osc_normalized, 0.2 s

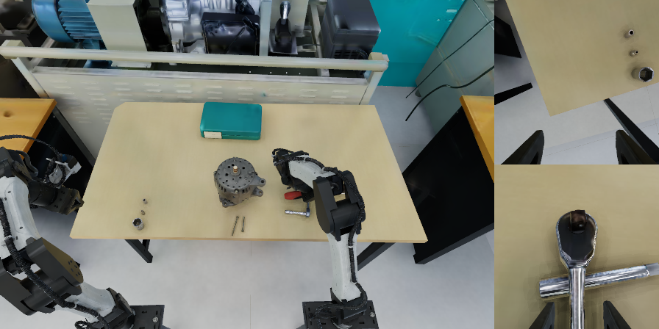R 394 -315 34, 7 -74 -67, -99 -10 0, 41. L 290 460 195, 31 -12 -94, -35 -94 0, 60. Camera -99 -23 948, 56 -2 -83, -2 -100 1

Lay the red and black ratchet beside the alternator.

[-0.001, -0.001, -0.005, 0.000, 0.000, 0.000, 0.15, 0.000, 0.000, 0.000, 0.000, 0.000, 0.000, -0.28]
